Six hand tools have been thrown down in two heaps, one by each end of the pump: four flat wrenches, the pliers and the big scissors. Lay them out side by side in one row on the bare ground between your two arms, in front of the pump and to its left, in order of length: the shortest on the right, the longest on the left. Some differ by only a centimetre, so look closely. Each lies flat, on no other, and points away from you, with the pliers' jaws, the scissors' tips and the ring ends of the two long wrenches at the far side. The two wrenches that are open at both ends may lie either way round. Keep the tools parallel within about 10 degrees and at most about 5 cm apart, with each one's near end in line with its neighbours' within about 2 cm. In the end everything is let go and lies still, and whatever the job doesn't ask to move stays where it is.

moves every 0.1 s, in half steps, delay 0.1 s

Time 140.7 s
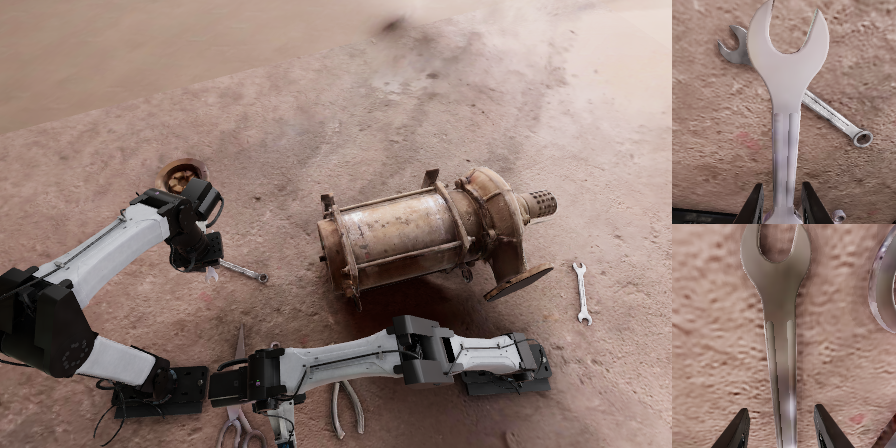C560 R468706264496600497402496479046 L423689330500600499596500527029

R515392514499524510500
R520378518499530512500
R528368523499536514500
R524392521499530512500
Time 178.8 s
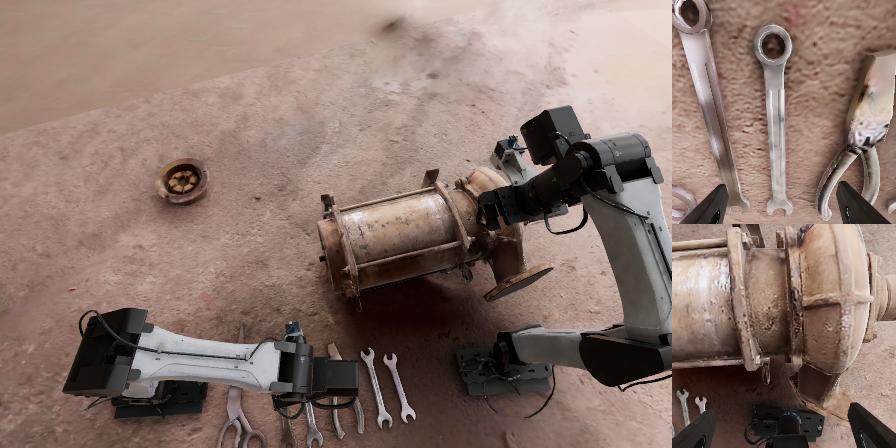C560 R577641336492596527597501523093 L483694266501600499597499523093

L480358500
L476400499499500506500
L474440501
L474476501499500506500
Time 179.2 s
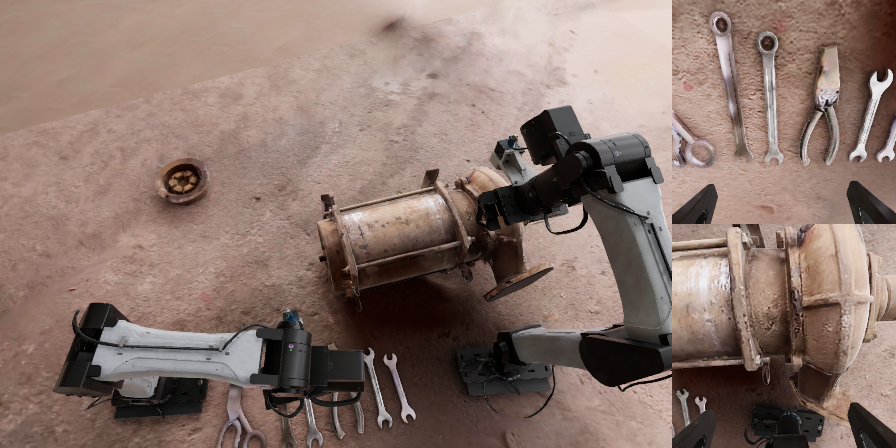C560 R577641336492596527597501523093 L482678266500600499597500523093

L484484500
L494484499
L498484500
L500484500
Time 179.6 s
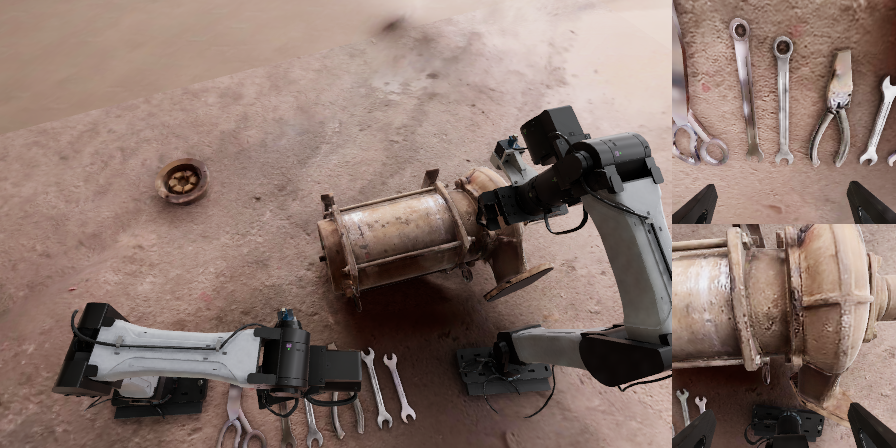C560 R577641336492596527597501523093 L480677266497600499597503523093

L502486500
L504490498
L506494499
L506498499
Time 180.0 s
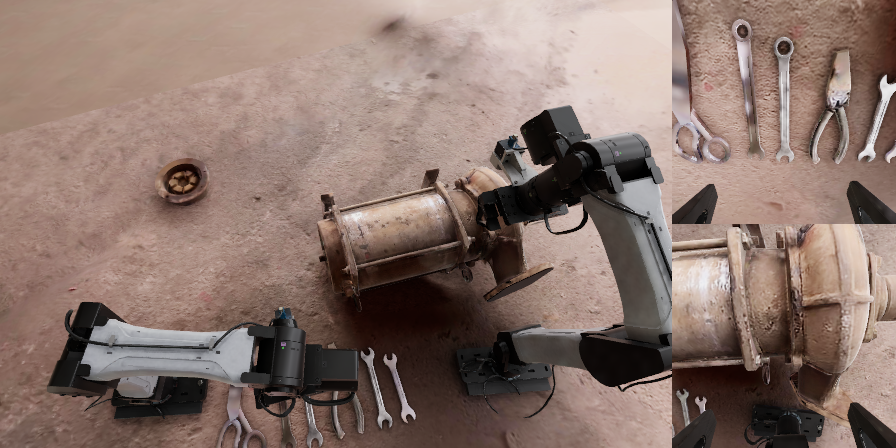C560 R577641336492596527597501523093 L480676266499600499597501523093

hold
hold
hold
hold
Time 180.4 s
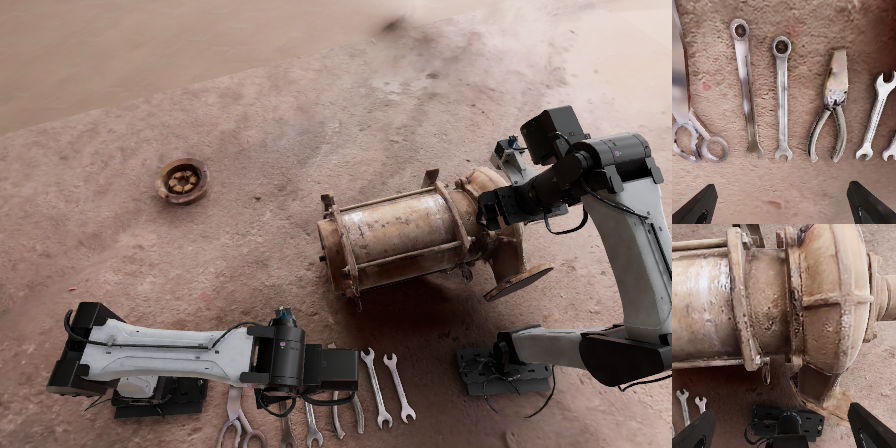C560 R577641336492596527597501523093 L480675266499600499597501523093

hold
hold
hold
hold
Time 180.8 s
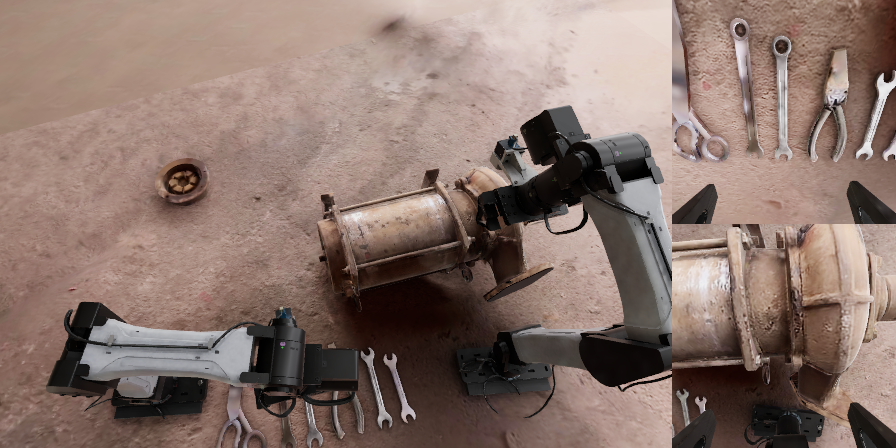C560 R577641336492596527597501523093 L480675266499600499597501523093

hold
hold
hold
hold
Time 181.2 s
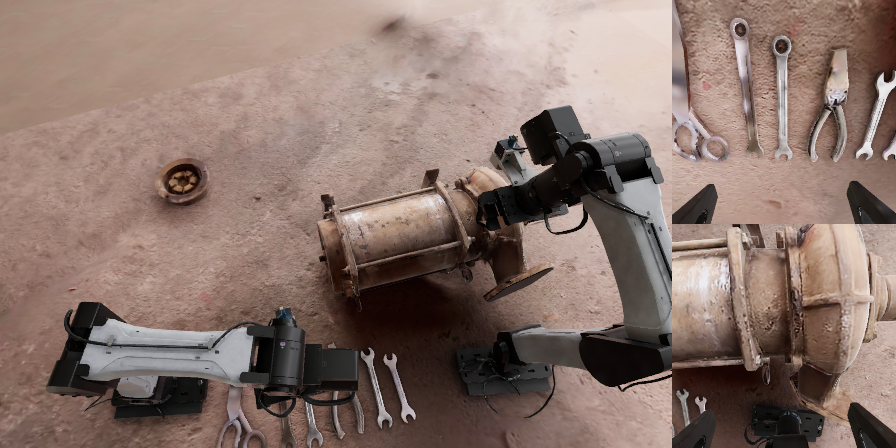C560 R577641336492596527597501523093 L480675266499600499597501523093

hold
hold
hold
hold
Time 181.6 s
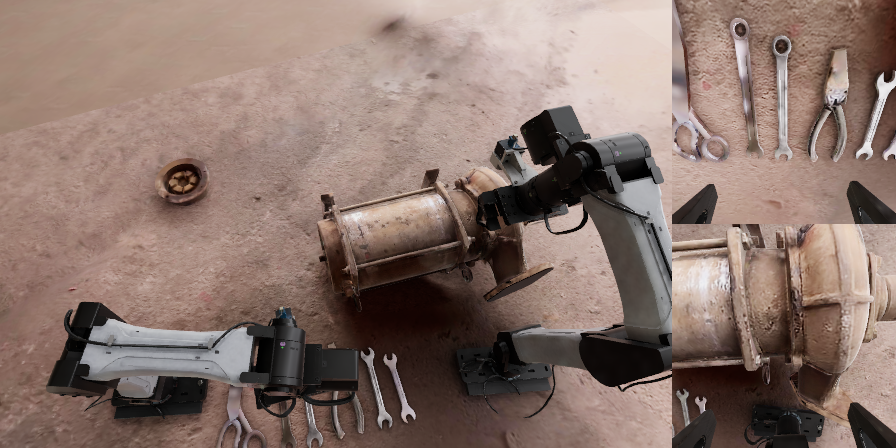C560 R577641336492596527597501523093 L480675266499600499597501523093

done
